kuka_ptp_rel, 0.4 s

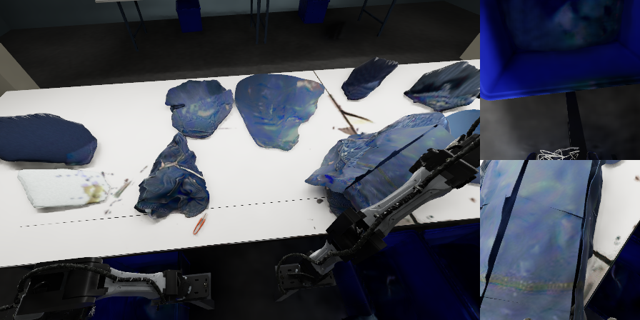R joints -67 92 112 -65 -10 -9, 189 -592 353, 44 -58 -69, -80 -60 0, 46. L joints 96 117 70 -47 1 10, -35 564 -32, 2 -6 -100, 100 -7 2, 31. Camera -123 9 882, 62 -4 -78, -9 -100 -2

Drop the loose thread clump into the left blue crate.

R: GRIP(46.9)
L: PTP_REL {A1 0.06, A2 0.04, A3 0.05, A4 0.10, A5 -0.06, A6 0.08}
L: GRIP(27.0)
